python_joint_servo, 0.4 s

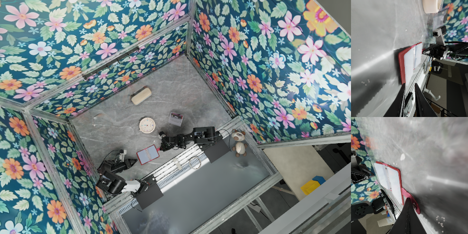R joints 61 100 34 23 -16 76, 153 53 13, 10 73 -67, -12 -66 -74, 0. L joints 26 108 47 -72 46 53, 181 259 48, -13 -84 -52, -9 -51 85, 20. Camera 51 -19 1388, 18 -12 -98, -54 -84 0
right.servo_j([1.057, 1.745, 0.587, 0.397, -0.273, 1.322])
right.gripper.move(0.000)
left.servo_j([0.453, 1.882, 0.827, -1.254, 0.795, 0.923])
left.gripper.move(0.020)

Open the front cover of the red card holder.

right.servo_j([1.045, 1.719, 0.580, 0.451, -0.301, 1.304])
right.gripper.move(0.001)
left.servo_j([0.443, 1.908, 0.832, -1.238, 0.817, 0.912])
